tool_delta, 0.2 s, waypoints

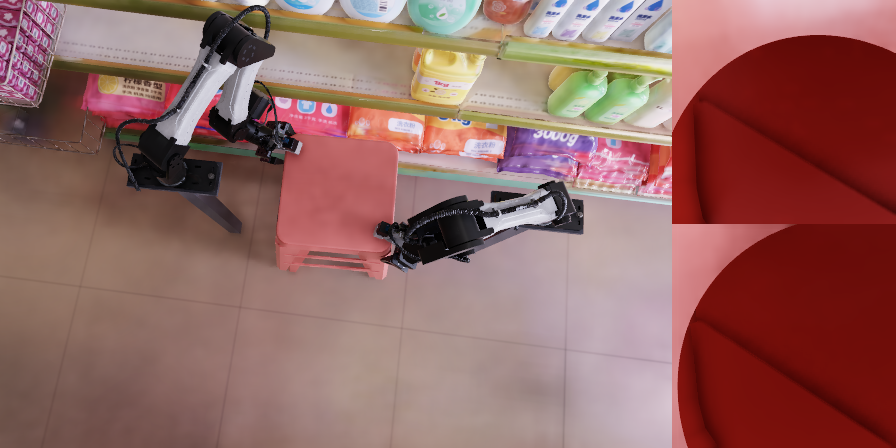R 154 1189 170, -61 79 7, 33 17 93, 71. L -114 1186 448, 71 69 -13, -34 17 -92, 73. Camera 1147, 1 98 20, 100 -1 0

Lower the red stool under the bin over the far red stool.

R494503502504499499460 L491511504499500499461
